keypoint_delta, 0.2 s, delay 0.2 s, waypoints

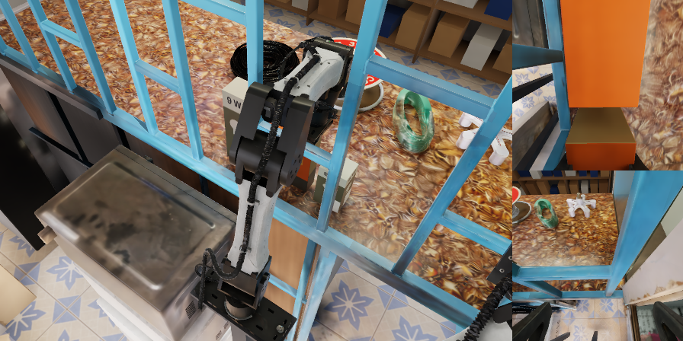R 399 503 235, 49 55 68, 81 0 -59, 94. L 110 667 627, -14 98 12, 57 -2 82, 33. Camera 828, 0 78 63, 100 0 0

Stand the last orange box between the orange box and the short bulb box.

R500500500 L503508505512501517484500477
